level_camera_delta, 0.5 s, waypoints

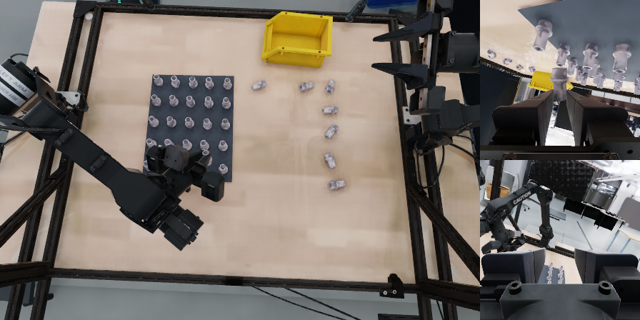R 223 410 292, -100 8 6, 3 -35 94, 35. L -76 675 202, 50 53 69, -87 23 44, 14. Camera 768, 1 96 28, 100 -1 0

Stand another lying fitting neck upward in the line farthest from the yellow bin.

R496504500500500498501 L490524490539521501486
